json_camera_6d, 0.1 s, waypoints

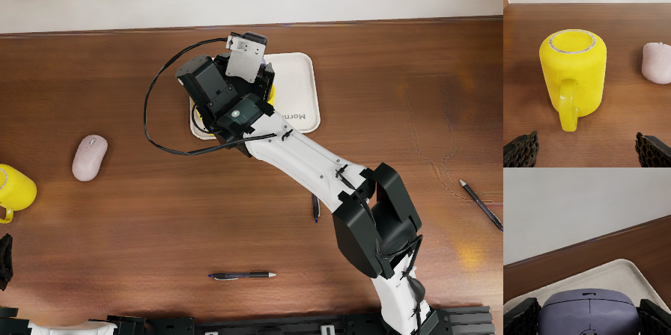R -2 -201 808, 26 -68 69, 95 31 -6, 60. L -509 141 812, 0 -76 65, 100 1 2, 59. Camera 907, -1 -35 -94
{"right": {"position": [-0.002, -0.201, 0.808], "rotation": [0.170, -0.671, -0.722, 0.950, 0.307, -0.062], "gripper": 0.060}, "left": {"position": [-0.509, 0.141, 0.812], "rotation": [0.019, -0.651, -0.759, 1.000, 0.009, 0.017], "gripper": 0.059}}

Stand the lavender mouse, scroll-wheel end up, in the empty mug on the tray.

{"right": {"position": [0.007, -0.207, 0.793], "rotation": [0.088, -0.637, -0.766, 0.955, 0.272, -0.116], "gripper": 0.040}, "left": {"position": [-0.527, 0.146, 0.816], "rotation": [0.001, -0.586, -0.810, 1.000, 0.014, -0.009], "gripper": 0.060}}
